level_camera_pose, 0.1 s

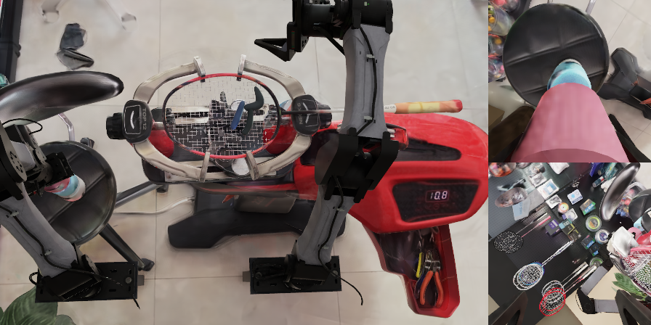R 112 716 483, -90 37 23, 17 79 -60, 91. L -381 1150 261, -7 99 13, 87 -1 50, 78. Camera 1932, 11 96 26, 99 -11 0
R528679371410537523517579440091 L405787315493599513587499550078

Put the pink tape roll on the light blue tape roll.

R528679371410537523517579441092 L405788314494599511587500550063
